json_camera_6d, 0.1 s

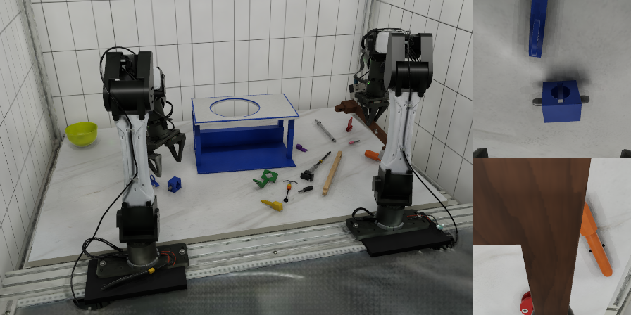R 408 -110 1298, 0 87 49, 94 -17 31, 12. L -192 21 1197, 19 89 40, 53 -44 72, 83. Camera 685, 0 -87 -49
{"right": {"position": [0.408, -0.110, 1.298], "rotation": [-0.352, -0.456, 0.818, 0.936, -0.171, 0.307], "gripper": 0.012}, "left": {"position": [-0.192, 0.021, 1.197], "rotation": [-0.822, -0.076, 0.564, 0.535, -0.443, 0.720], "gripper": 0.083}}

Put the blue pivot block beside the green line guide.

{"right": {"position": [0.408, -0.110, 1.298], "rotation": [-0.352, -0.456, 0.817, 0.936, -0.172, 0.308], "gripper": 0.000}, "left": {"position": [-0.193, 0.026, 1.208], "rotation": [-0.838, -0.015, 0.545, 0.499, -0.426, 0.755], "gripper": 0.084}}
